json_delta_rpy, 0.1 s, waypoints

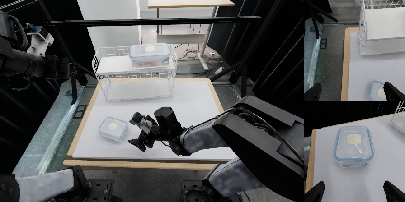R 212 51 66, 27 84 -47, 95 -32 -3, 91. L 321 300 311, 70 0 -72, 0 -100 0, 94. Camera -55 -34 585, 65 2 -76, 1 -100 -2

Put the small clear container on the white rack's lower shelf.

{"right": {"position": {"x": 3.0, "y": 1.7, "z": 5.6}, "rotation": {"roll": 1.1, "pitch": -1.5, "yaw": -0.7}, "grip": 0.97}, "left": {"rotation": {"roll": -0.7, "pitch": 0.4, "yaw": -0.4}, "grip": 1.00}}
